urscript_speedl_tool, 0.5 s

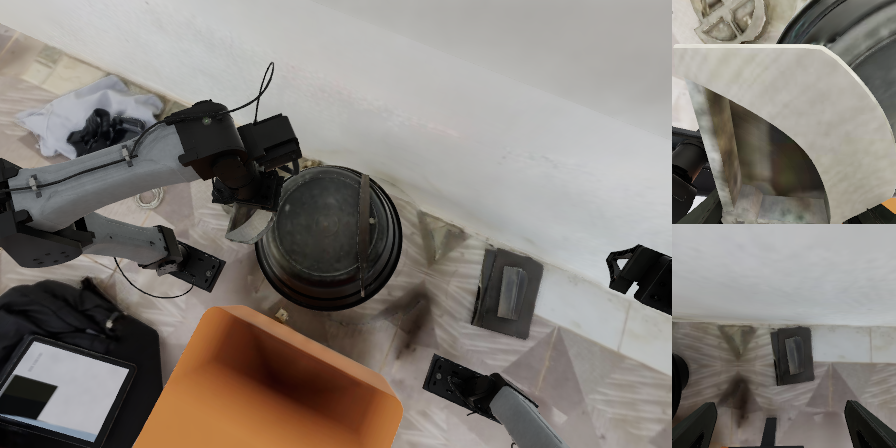R 459 500 40, 19 88 43, 92 -1 -40, 92. L -156 624 188, -3 100 -2, 99 3 -15, 69. Camera 997, 0 98 22, 100 0 0

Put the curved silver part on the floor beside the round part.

speedl(in_tool([0.000, 0.000, 0.000, 0.00, 0.00, 0.00]), a=5) # right
rq_move(0) # right
speedl(in_tool([0.031, -0.141, 0.003, -0.01, 0.00, 0.09]), a=5) # left
rq_move(179) # left
